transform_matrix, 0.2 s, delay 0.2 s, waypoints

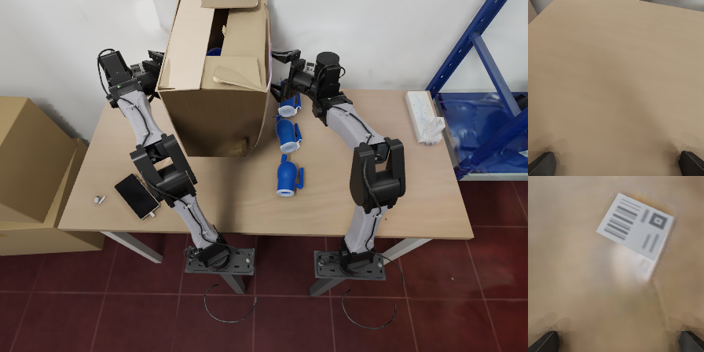R 491 57 312, 54 84 -9, -32 11 -94, 92. L 485 335 306, 78 -56 -28, 33 -1 94, 92. Camera -178 43 922, 46 3 -89, 4 -100 -1
right matrix: 0.779 -0.316 0.541 0.491 -0.538 0.106 0.836 0.057 -0.322 -0.943 -0.087 0.312; gripper: 0.092
left matrix: 0.532 0.335 0.778 0.485 0.827 -0.007 -0.563 0.335 -0.183 0.942 -0.280 0.306; gripper: 0.092

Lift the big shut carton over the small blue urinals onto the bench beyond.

right matrix: 0.825 -0.287 0.487 0.469 -0.480 0.101 0.871 0.064 -0.299 -0.953 -0.055 0.335
left matrix: 0.577 0.302 0.759 0.477 0.797 -0.007 -0.604 0.299 -0.177 0.953 -0.245 0.327
